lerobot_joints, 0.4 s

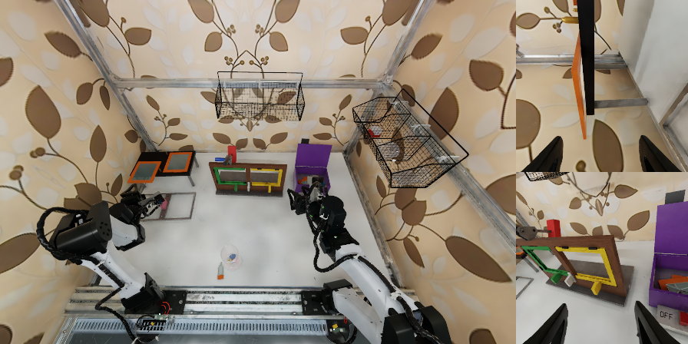R joints 11 59 25 21 -14 12, 340 -200 203, 88 42 -21, 36 -90 -26, 62. L joints 29 111 28 75 13 91, 402 487 100, 95 27 -13, -12 -4 -99, 68. Camera -55 -54 801, 63 0 -78, 0 -100 0
{"right_j1.pos": 10.7, "right_j2.pos": 58.9, "right_j3.pos": 25.4, "right_j4.pos": 21.3, "right_j5.pos": -13.9, "right_j6.pos": 12.2, "right_grip.pos": 63, "left_j1.pos": 29.4, "left_j2.pos": 111.0, "left_j3.pos": 28.1, "left_j4.pos": 75.0, "left_j5.pos": 13.0, "left_j6.pos": 91.1, "left_grip.pos": 70}

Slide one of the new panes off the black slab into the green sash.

{"right_j1.pos": 10.7, "right_j2.pos": 58.9, "right_j3.pos": 25.4, "right_j4.pos": 21.3, "right_j5.pos": -13.9, "right_j6.pos": 12.2, "right_grip.pos": 63, "left_j1.pos": 29.2, "left_j2.pos": 110.3, "left_j3.pos": 27.5, "left_j4.pos": 78.6, "left_j5.pos": 13.2, "left_j6.pos": 92.0, "left_grip.pos": 71}
